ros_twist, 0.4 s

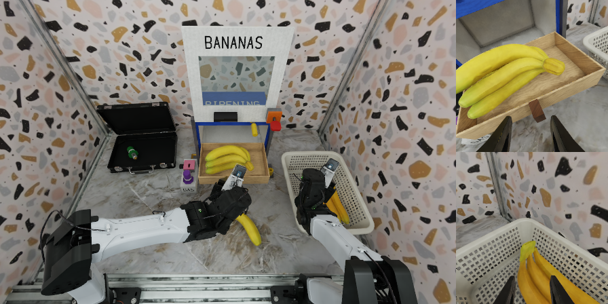R 342 -418 171, 69 -66 -29, -69 -72 1, 38. L 303 -83 201, 89 -22 -40, -32 -92 -21, 42. Camera -60 -57 795, 64 -2 -77, -1 -100 1

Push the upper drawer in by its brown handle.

right_twist: {linear: {x: 0.000, y: 0.000, z: 0.000}, angular: {x: 0.00, y: 0.00, z: 0.00}}
right_gripper: {position: 0.038}
left_twist: {linear: {x: -0.023, y: -0.029, z: -0.112}, angular: {x: -0.28, y: -0.27, z: 0.41}}
left_gripper: {position: 0.042}
